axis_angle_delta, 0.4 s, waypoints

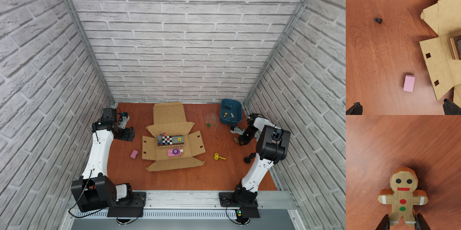R 344 -429 24, -4 1 -100, 68 -73 -3, 31. L 294 327 203, 41 -7 -91, -17 -99 0, 85. Camera -124 64 901, 63 -1 -78, 0 -100 1

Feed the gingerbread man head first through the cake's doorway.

right position: 0.6 -0.1 -0.7; rotation: -0.39 -0.65 0.65 1.5; gripper: 2.6
left position: 0.0 0.0 0.0; gripper: 8.5
